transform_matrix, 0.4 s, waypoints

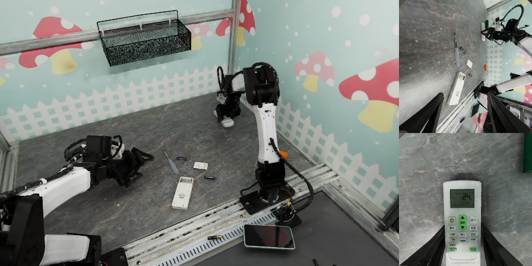R 474 -399 15, 36 -1 -93, -7 -100 -1, 58. L 210 72 133, 28 -79 -54, -7 -58 81, 73. Camera -416 156 759, 71 -33 -63, -43 -90 -1
right matrix: 0.932 -0.073 0.356 0.474 -0.073 -0.997 -0.013 -0.399 0.356 -0.014 -0.934 0.015; gripper: 0.058
left matrix: 0.956 -0.066 0.285 0.210 0.196 -0.579 -0.792 0.072 0.217 0.813 -0.540 0.133; gripper: 0.073

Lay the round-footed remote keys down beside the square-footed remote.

right matrix: 0.931 -0.066 0.358 0.475 -0.065 -0.998 -0.016 -0.398 0.358 -0.009 -0.934 0.014; gripper: 0.044
left matrix: 0.956 -0.066 0.284 0.210 0.196 -0.579 -0.792 0.072 0.217 0.813 -0.541 0.132; gripper: 0.074
